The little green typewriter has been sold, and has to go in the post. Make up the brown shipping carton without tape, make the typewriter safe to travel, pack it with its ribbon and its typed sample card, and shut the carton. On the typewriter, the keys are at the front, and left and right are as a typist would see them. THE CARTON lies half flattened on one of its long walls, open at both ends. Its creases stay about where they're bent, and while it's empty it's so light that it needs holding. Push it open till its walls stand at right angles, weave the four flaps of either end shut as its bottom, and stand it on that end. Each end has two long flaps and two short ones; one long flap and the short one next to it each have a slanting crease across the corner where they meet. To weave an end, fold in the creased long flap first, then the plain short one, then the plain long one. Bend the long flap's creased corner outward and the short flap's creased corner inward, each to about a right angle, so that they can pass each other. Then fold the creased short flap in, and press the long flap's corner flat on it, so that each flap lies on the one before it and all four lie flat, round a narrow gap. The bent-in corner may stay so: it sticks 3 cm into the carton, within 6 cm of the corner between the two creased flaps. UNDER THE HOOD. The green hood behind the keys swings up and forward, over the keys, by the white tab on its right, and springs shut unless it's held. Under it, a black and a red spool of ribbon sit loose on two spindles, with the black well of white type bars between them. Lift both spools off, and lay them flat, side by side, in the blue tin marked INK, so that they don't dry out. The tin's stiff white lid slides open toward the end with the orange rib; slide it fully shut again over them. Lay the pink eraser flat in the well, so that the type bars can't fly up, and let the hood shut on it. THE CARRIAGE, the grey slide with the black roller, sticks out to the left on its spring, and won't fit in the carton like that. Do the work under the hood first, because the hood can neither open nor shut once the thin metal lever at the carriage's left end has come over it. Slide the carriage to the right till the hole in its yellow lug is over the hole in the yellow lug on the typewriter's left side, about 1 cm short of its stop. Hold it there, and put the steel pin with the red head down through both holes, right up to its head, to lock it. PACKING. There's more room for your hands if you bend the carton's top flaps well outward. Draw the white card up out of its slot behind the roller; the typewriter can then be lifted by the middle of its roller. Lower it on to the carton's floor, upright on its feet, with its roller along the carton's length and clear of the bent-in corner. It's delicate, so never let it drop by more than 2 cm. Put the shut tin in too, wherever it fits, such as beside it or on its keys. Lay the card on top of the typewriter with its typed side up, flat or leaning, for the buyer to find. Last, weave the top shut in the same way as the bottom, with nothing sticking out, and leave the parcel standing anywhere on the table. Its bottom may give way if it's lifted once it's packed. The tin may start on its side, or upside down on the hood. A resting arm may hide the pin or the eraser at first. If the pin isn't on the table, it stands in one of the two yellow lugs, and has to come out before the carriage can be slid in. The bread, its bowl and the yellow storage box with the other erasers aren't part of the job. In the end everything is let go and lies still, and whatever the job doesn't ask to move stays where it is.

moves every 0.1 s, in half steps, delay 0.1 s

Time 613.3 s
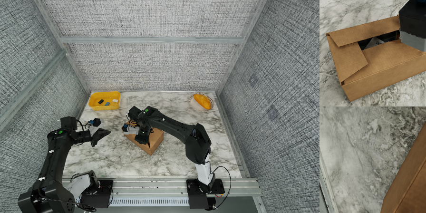C551 R478686329476595483519522596000 L434669339575548545551500414000

R560496531497498506500
R554502534498500507500
R536524527498500507500
R522540520498502507500
R510538513497502506500
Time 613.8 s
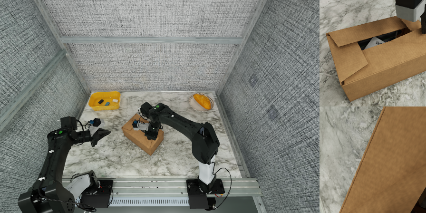C551 R487687336472595486519520596000 L434669339575548545551500414000

R505536506494502503500
R508536500493502498500
R511540495492502497500
R513540493490502495500
R513536493490502495500
